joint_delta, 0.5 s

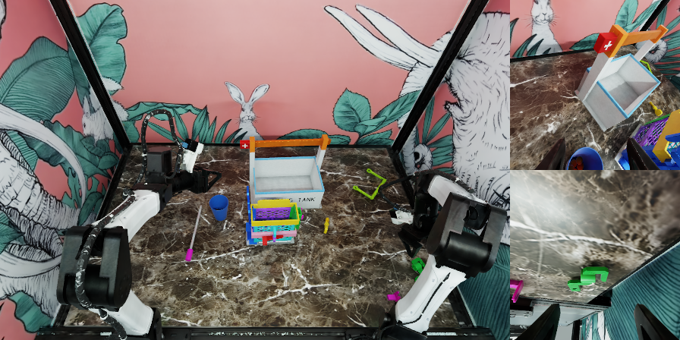R joints -24 111 78 -73 19 -45, 245 -467 72, -36 -18 -91, 41 -91 2, 71. L joints -3 91 59 -2 39 0, 425 172 202, 60 -68 -43, -57 -74 37, 55. Camera -136 48 887, 64 -1 -76, 0 -100 1

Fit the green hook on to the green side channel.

R476509432578506475501 L500500500500500500501
